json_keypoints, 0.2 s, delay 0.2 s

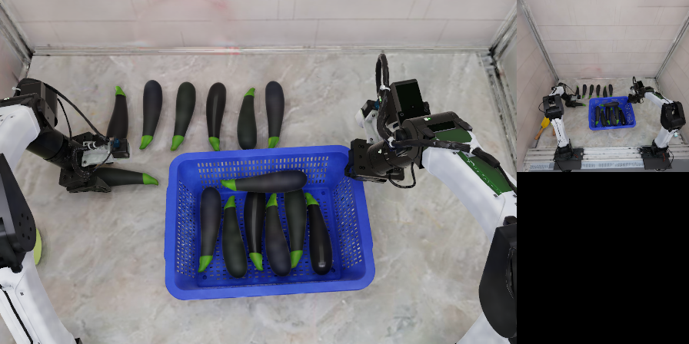R 377 -173 100, 19 37 -91, -4 93 37, 13. L 405 325 33, 2 -41 -91, 100 5 0, 64. Camera 0 7 883, 43 0 -90, -1 -100 0
{"right": {"points": [354.3, -217.5, 209.4, 377.5, -188.4, 94.1, 376.2, -157.7, 106.3]}, "left": {"points": [402.9, 374.4, 142.2, 446.8, 327.4, 32.6, 363.4, 323.4, 32.8]}}

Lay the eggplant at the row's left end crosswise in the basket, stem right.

{"right": {"points": [354.4, -217.6, 209.3, 377.5, -185.6, 95.2, 376.4, -160.7, 105.1]}, "left": {"points": [403.1, 374.5, 132.5, 445.3, 329.4, 22.6, 367.9, 324.1, 22.4]}}
